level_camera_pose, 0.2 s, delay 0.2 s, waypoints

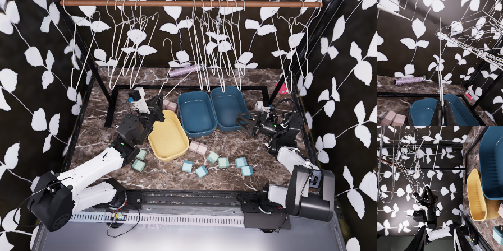R 202 729 444, -91 1 41, -1 100 -4, 36. L -107 659 497, 38 -6 92, 82 -44 -37, 4. Camera 961, 0 87 49, 100 0 0
R551682361409501541499600496036 L473665374538494592582456463004

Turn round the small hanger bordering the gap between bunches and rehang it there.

R550681361408500538500600499036 L474673368569490571542425449000
